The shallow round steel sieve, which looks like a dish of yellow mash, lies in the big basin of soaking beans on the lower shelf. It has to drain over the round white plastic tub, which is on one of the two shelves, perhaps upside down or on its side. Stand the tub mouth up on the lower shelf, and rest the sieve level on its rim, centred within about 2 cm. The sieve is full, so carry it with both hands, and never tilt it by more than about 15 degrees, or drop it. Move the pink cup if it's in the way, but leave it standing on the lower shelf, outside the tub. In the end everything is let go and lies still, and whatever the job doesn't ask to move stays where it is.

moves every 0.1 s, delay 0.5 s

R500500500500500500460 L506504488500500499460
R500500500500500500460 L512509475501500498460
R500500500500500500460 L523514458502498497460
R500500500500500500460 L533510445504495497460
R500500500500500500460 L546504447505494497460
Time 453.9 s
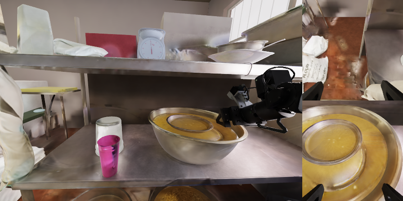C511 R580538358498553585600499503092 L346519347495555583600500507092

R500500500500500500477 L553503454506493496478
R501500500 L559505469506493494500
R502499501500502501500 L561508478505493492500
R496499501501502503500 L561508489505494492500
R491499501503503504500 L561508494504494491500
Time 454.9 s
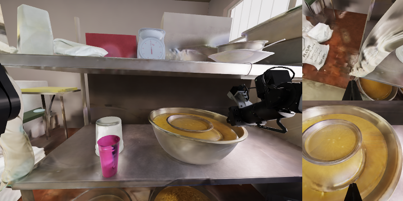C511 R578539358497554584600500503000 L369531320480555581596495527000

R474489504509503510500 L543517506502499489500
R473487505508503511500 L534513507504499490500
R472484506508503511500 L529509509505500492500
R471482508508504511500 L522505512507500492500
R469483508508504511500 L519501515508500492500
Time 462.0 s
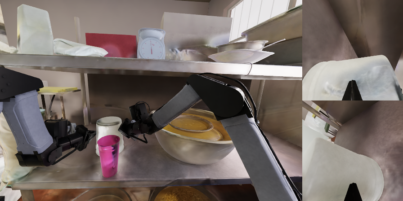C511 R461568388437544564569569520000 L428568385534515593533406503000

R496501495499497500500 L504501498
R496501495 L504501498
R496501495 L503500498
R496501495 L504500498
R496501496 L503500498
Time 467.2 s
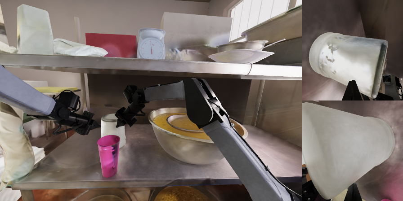C511 R455561390438573529572568485000 L431561388540552576530415542000

R501498497
R501496497
R500494498 L502501499
R500494498 L502501499
R500497499 L501502499
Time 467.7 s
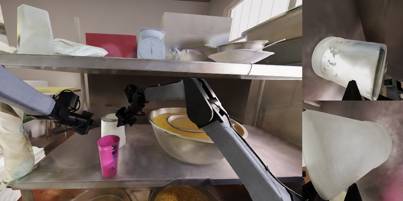C511 R455562391439573531572567485000 L430561389537551578531415542000

L501501499
R500502499
R500502499
R500503499
R500503499
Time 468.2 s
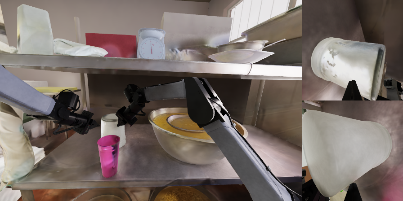C511 R455560391438572531572568485000 L430561389537551578531414541000

R500503499
R500503499
R500502500
R500502500
R503501503505498498500 L500496503507503506500
R506499506510497497500 L499491508515506512500
R510501508516494494500 L498493509521509517500
R511496510522492493500 L497498507524510520500
R511493513525491492500 L496503505523510521500
R510494515527491491500 L496502505524510521500
R507497519526491491500 L497499505525511521500
R506503520525492491500 L498498504525512521500
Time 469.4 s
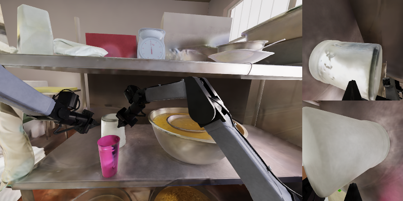C511 R457564390440574531575565489000 L430559391537546581539413531000

R504506523523492492500 L498499505525512521500
R503508525521493492500 L499500507525512520500
R502508529520494493500 L499507509524511519500
R502514531519495493500 L500512511522511519500
R504524527515496492500 L499515511519510517500
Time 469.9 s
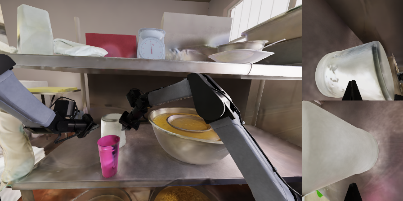C511 R461567392444572542582556512000 L427564392536535586562422505000

R504535524511496491500 L499514511516509515500
R504539519507497491500 L499508511514507511500
R504538515505498492500 L499503512512506508500
R504532513504499493500 L499500510509505505500
R504530511503500494500 L499502508506503503500
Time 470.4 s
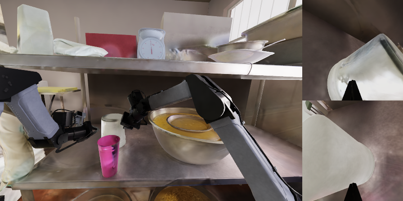C511 R462566398444564552583547530000 L425573396540526588577439483000

R504528510502500495500 L500499505504503502500
R504527509501500496500 L501497503504502501500
R504526508501501496500 L502495502503502501500
R504525507500501496500 L502495502503502500500
R503526506500501496500 L501496502
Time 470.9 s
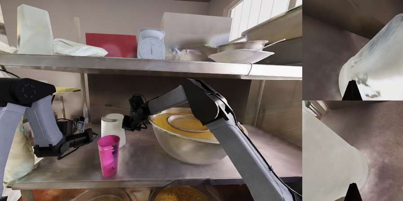C511 R462571402446564555584540536000 L424580399542523588582448474000

R503526506500500496500 L501496502
R503523505500500496500 L501497502
R503514503 L501498501
R501503502
R499496501
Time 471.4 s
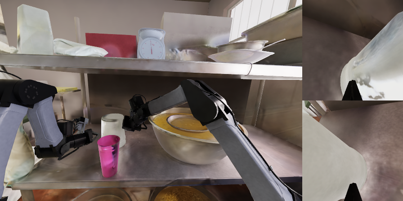C511 R462572403446564555584539536000 L424580400543522588582449473000

R499496501
R499497500
R499498500
R500498499
R499498499
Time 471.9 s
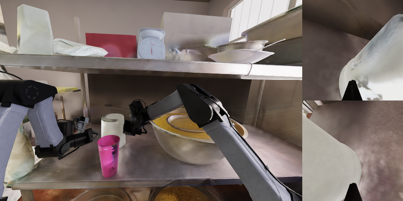C511 R463579404449566555586536536000 L424579400544520588581450471000

R500498499
R500498500
R500498500
R499498499
R500498499
R500498500
hold
R496499498499498500500 L504501499499502500500
R492500497499496500500 L508501499499504500500
R490499498499496500500 L510501499499505500500
R488499498499495500500 L512502499499505500500
R488500498499495500500 L512503499499505500500
R489505497498495499500 L512504498498505500500
R489509494497495500500 L513503497498505500500
R488508492496494500500 L515503496498506500500
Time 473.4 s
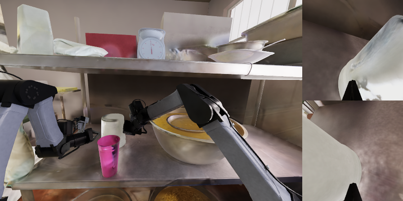C511 R463578404449565556586536537000 L425578400545519587581450469000

R487507490496494501500 L516503495498507500500
R486505489497494501500 L516503495498507500500
R486505489497494501500 L515503496498506500500
R485505488497494501500 L515503496498506500500
R482504487497493502500 L518503495498507500500
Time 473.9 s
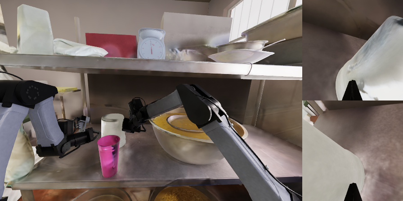C511 R461576405447563556585537539000 L427578400548519586580450466000

R483504487497493501500 L517503495498506500500
R483504487497493501500 L516503495498506500500
R483504487497493501500 L516503495498506500500
R483504487497493501500 L516503495498506500500
R483504487497493501500 L516503495498506500500
R484504487497493502500 L517503495498506500500
R484504488498494502500 L516503495498506500500
R485504488498494502500 L516503495498506500500
R486503488498494503500 L516503495498506500500
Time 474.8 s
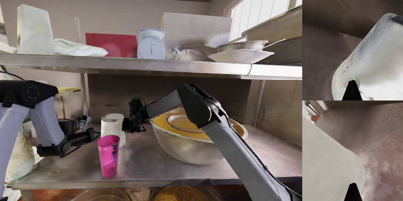C511 R461575405446564555584537540000 L428578400550518585579449465000

R486503488498494503500 L516503495498506500500
R486503487498494503500 L516503495498506500500
R486503487498494503500 L516503495498506499500
R486503488498494503500 L515503495498506499500
R486503488498494503500 L515503495498506499500
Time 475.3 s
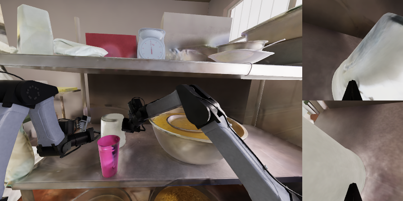C511 R461576406447564555584536540000 L428578400550518585579450465000

R486503488498494503500 L515503495498506499500
R486503488498495503500 L515503495498506499500
R486503488498494503500 L515503495498506499500
R486503488498494503500 L515503495498506499500
R486503486494496506500 L516503494493505493500
R486502484489498509500 L516503494488503487500
R486500483486500511500 L516501493484502482500
R486497482483501513500 L516499492482501478500
R486494482482501514500 L516495491482501477500
R486491482482501515500 L517492491482501477500
R486487483483501515500 L517488490483501477500
R486484483484502515500 L518485490485501477500
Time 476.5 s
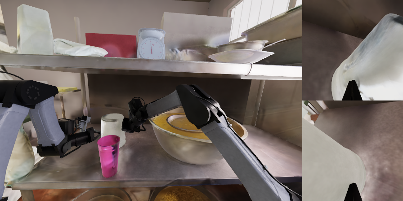C511 R461576405446565553584541535000 L427578400549520585575442470000

R486481484484502515500 L519482490486501477500
R486478484484502516500 L519479489488501477500
R487475485485503516500 L519476489489502477500
R487472486486503516500 L519475488489502477500
R487468487486503515500 L519475487489502477500
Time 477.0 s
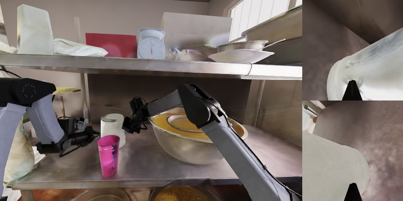C511 R461576403443568546581555521000 L427579400548525584561421489000

R488465488487503515500 L519476487489502477500
R489462489487504515500 L519478486489501478500
R490461492488504516500 L518481486488501478500
R490458494489505516500 L518483486487501478500
R490455496491505516500 L516485486487500479500
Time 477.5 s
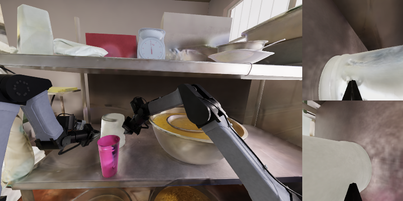C511 R461577400439570537576565502000 L428574399549526583541409505000

R491452500494504514500 L515487486488501482500
R491449503497503514500 L514488486490502485500
R491447506502502512500 L512490487493503490500
R491447509507501512500 L512492487495504494500
R492447511509501511500 L511493488497504496500
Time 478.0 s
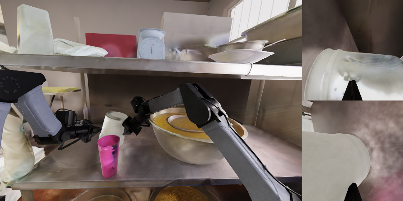C511 R461576396437572528572568485000 L430569398550525583522404516000

R492447513510501511500 L511492489498504497500
R492447513510502511500 L510495490498504497500
R499455515509504508500 L499496493498500497500
R510467518507507504500 L487494497499495498500
R517470521506508502500 L483494500500493499500
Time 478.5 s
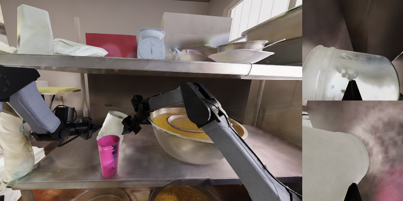C511 R460574394436573523570568478000 L431564397551524583513403519000

R518471523506509502500 L482494500500492499500
R515472519506508502500 L481493501500492499500
R514474518506508501500 L482494501500492500500
R510483513505506500500 L485497502500493500500
R506496507502503499500 L491501501500495500500
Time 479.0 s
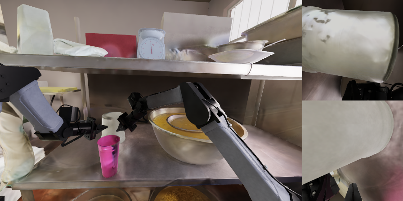C511 R453568392428567521565575484000 L439565394560524576513403520000

R502507502 L495503501499497500500
R500510500 L496501502
R500510499 L498499502
R500509499 L499499502
R500509499 L500499502
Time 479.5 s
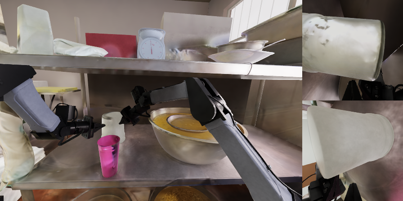C511 R457559396428563529561578485000 L435563393557523579511403521000

R500509499
R500509499
R500509499
R500509499
R500508499
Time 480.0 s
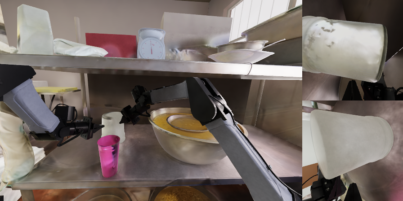C511 R457559397428563530561577485000 L434563394556524580511403522000

R500508499
R500508499
R500507499
R500505499
R500502499
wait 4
R499495505513498498540 L493492507510498506500
R498490511525496497540 L486482515520496511500
